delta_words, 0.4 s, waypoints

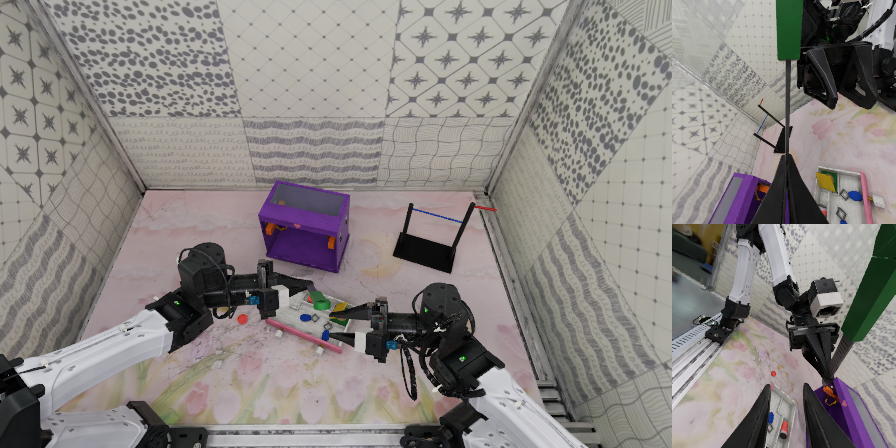R 6 614 267, -99 8 10, 3 -59 81, 33. L -54 609 345, 98 12 16, 5 65 -76, 2. Camera 884, 0 78 63, 100 -1 0

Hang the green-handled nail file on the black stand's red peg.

R right 1 up 4 away 4 tipaway 1 cw 2 open 1 L right 2 down 38 near 18 tipnear 2 cw 8 tipright 4 close 2
